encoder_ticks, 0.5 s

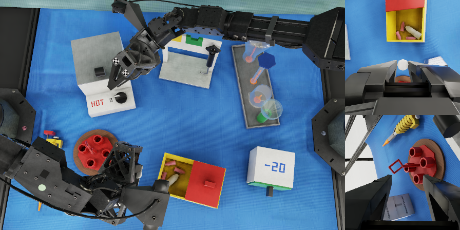R joints -21 31 -10 67 49 -20, 80 135 164, -46 72 -52, 52 -26 -82, 32. L joints -28 6 18 25 57 -25, -121 74 141, 23 -33 -91, -93 20 -31, 17. Camera -180 4 819, 27 0 -96, 3 -100 1
1810,2404,1938,2808,2605,1822,32,1732,2111,2253,2329,2702,1769,17

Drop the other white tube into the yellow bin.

1810,2404,1938,2808,2605,1822,33,1753,2242,2081,2363,2739,1884,0
